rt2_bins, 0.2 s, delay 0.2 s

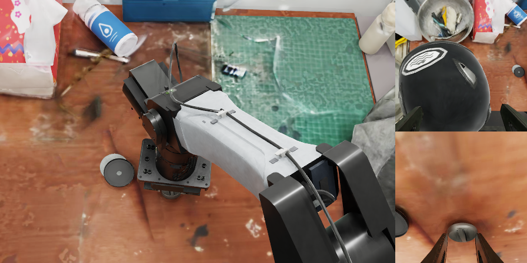R 285 -64 22, -3 -1 -100, -14 -99 1, 35. L 281 279 299, 47 2 -88, 1 -100 -2, 92. Camera 8 0 798, 43 -13 -89, -6 -99 11

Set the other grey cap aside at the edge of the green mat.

0 128 128 128 128 128 128 202 128 128 128 128 128 128 0
